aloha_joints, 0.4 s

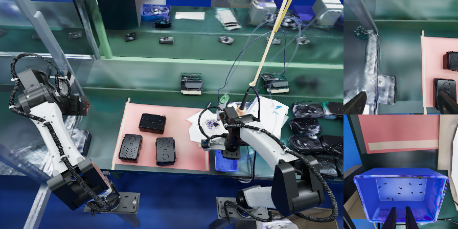R joints 18 77 50 -62 0 -68, 196 -195 69, 0 0 -100, 100 -7 0, 12. L joints 38 75 84 -68 22 32, 279 395 266, 61 -1 -80, -1 -100 1, 94. Camera -164 23 891, 56 2 -83, 5 -100 1
[0.656, 1.312, 1.459, -1.182, 0.384, 0.552, 1.00, 0.314, 1.349, 0.869, -1.090, -0.005, -1.189, 0.13]

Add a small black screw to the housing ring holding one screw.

[0.656, 1.312, 1.459, -1.182, 0.384, 0.552, 1.00, 0.315, 1.351, 0.870, -1.104, -0.003, -1.185, 0.12]
